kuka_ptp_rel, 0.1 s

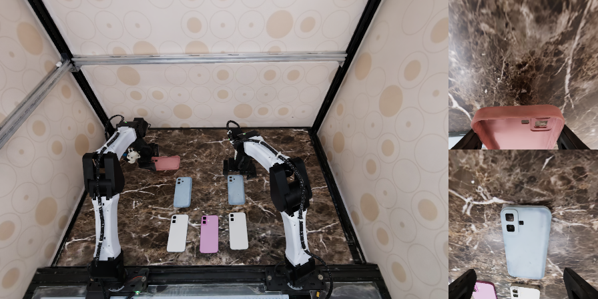R joints 23 122 100 -65 -7 24, 380 -119 81, 0 14 -99, -1 -99 -14, 94. L joints 0 138 120 -70 12 -90, 476 264 55, 4 -21 -98, 100 -1 4, 74. Camera -133 -62 885, 64 0 -77, -1 -100 0

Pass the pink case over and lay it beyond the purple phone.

R: PTP_REL {A1 -0.89, A2 -2.64, A3 -3.51, A4 3.35, A5 -3.58, A6 0.08}
R: GRIP(94.4)
L: PTP_REL {A1 -0.15, A2 -3.08, A3 -4.60, A4 3.67, A5 1.98, A6 2.08}
L: GRIP(61.9)
